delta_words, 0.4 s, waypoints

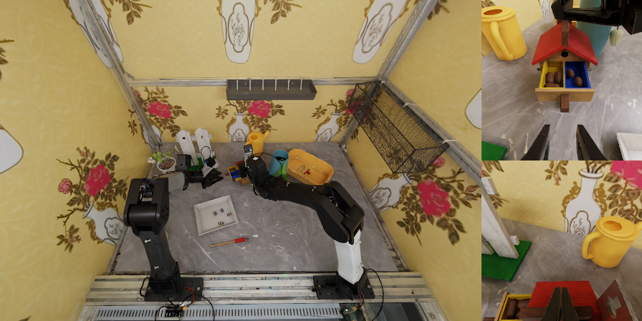R 14 648 547, -31 32 89, 94 0 33, 0. L -109 715 501, 86 41 32, 34 1 -94, 25. Camera 802, -1 77 64, 100 1 0

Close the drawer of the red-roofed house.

R right 4 down 29 near 8 tipnear 4 ccw 1 tipright 4 L right 2 down 5 near 2 tipnear 1 close 1
